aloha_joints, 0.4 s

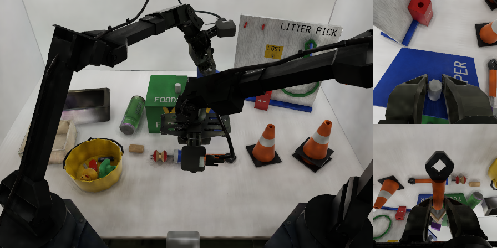R joints 60 0 32 -24 51 -102, 223 -21 168, 34 -1 -94, 4 100 1, 20. L joints -31 38 -31 -20 65 57, 479 -76 197, 10 -41 -91, -99 -13 -5, 19. Camera -257 -6 697, 72 1 -70, 1 -100 0
[-0.548, 0.672, -0.543, -0.346, 1.139, 0.987, 0.29, 1.053, -0.004, 0.566, -0.412, 0.895, -1.788, 0.30]

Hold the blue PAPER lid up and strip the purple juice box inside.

[-0.555, 0.669, -0.560, -0.340, 1.145, 0.976, 0.19, 1.053, -0.004, 0.566, -0.412, 0.895, -1.788, 0.00]
